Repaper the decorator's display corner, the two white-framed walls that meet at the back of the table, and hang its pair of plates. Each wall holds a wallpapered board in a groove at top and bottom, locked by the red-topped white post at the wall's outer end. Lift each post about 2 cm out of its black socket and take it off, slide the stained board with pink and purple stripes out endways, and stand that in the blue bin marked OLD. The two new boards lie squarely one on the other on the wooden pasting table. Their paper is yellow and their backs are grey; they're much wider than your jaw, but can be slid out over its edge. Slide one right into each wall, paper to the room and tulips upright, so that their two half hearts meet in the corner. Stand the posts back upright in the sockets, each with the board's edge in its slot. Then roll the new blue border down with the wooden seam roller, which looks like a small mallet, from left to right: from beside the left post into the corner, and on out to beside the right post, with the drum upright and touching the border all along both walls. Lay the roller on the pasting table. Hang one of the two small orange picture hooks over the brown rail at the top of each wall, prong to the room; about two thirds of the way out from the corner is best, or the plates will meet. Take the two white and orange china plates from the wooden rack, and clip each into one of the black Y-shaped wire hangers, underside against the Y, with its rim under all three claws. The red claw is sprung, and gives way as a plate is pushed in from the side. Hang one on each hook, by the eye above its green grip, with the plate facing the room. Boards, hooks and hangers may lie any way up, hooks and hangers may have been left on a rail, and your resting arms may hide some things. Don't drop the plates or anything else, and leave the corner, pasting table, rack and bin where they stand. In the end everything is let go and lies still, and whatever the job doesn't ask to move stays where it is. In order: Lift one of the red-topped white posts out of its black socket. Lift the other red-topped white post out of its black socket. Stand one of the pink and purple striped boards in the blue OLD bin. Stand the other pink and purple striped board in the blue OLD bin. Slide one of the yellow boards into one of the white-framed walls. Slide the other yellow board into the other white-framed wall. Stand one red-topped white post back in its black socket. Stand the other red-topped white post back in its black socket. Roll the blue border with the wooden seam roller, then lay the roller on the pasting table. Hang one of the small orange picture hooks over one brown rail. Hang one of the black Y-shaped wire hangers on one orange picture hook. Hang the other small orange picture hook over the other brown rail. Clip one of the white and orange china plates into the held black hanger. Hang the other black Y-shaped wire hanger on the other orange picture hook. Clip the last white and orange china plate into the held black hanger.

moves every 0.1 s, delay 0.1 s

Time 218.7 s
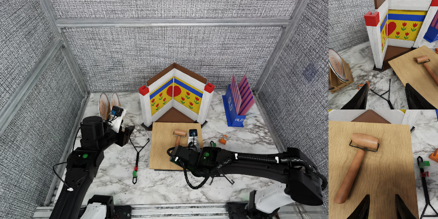C548 R527682348501569572600498501039 L461648362543544578587502451056

R515495512499476502500
R518496513499476501500
R516496513500474501500
R515497512500475501500
